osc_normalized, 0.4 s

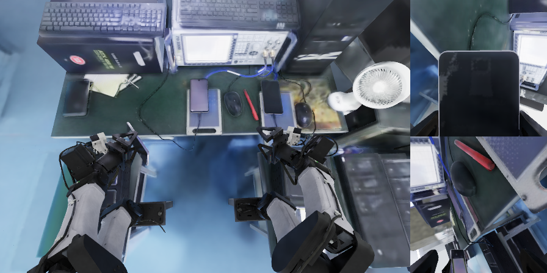R 248 -233 353, 69 52 -51, -46 -24 -86, 90. L 250 233 349, 73 -47 -50, 42 -26 87, 80. Camera 58 -6 997, 30 -3 -95, -4 -100 2

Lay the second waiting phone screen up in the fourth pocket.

[-0.208, -0.264, -0.063, -0.126, 0.190, -0.147, -1.00, -0.116, 0.325, -0.108, 0.152, 0.172, 0.191, -0.47]
